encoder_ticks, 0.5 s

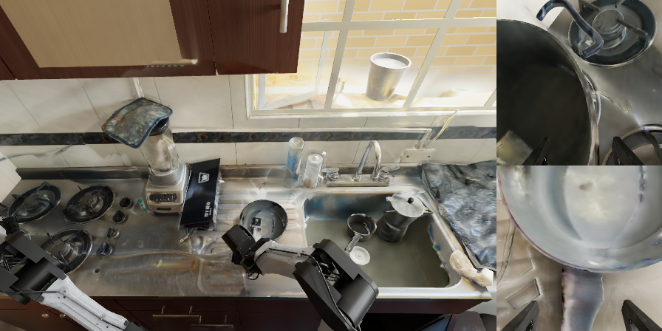R joints 45 94 46 -19 21 49, 282 -40 212, 51 2 -86, -13 -99 -10, 75. L joints 63 131 116 -31 8 29, 301 774 316, 44 54 -72, 56 -79 -25, 56. Camera -116 -62 1043, 70 4 -71, 2 -100 -3
2563,3120,2576,1834,2283,2611,75,2762,3542,3362,1696,2144,2379,56

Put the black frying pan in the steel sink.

2556,3133,2575,1841,2273,2603,75,2759,3552,3375,1681,2140,2375,55
